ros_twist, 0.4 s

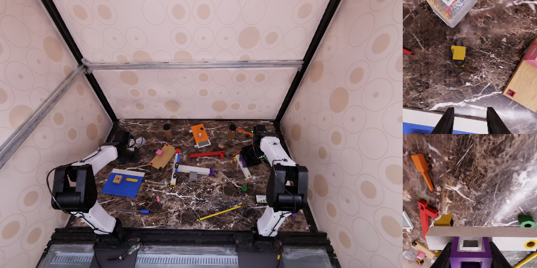R 343 -273 106, 13 25 -96, -90 -38 -22, 38. L 378 315 71, 37 0 -93, 3 -100 1, 40. Camera -121 -72 885, 64 2 -77, 2 -100 -1

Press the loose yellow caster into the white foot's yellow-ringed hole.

right_twist: {linear: {x: 0.000, y: 0.000, z: 0.000}, angular: {x: 0.00, y: 0.00, z: 0.00}}
right_gripper: {position: 0.000}
left_twist: {linear: {x: 0.007, y: 0.025, z: -0.025}, angular: {x: 0.04, y: -0.33, z: -0.08}}
left_gripper: {position: 0.041}
